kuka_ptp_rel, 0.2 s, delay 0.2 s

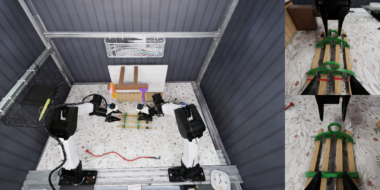R joints 20 113 66 -16 -50 -56, 354 -42 71, 3 83 -56, 100 -3 0, 34. L joints -8 117 69 -28 66 74, 359 98 76, -3 -91 -41, -100 3 0, 50. Camera -131 -53 891, 64 -2 -77, -2 -100 0

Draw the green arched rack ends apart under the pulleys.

R: GRIP(0.0)
L: PTP_REL {A1 -0.73, A2 -0.06, A3 -0.61, A4 2.26, A5 -0.24, A6 -1.75}
L: GRIP(50.3)
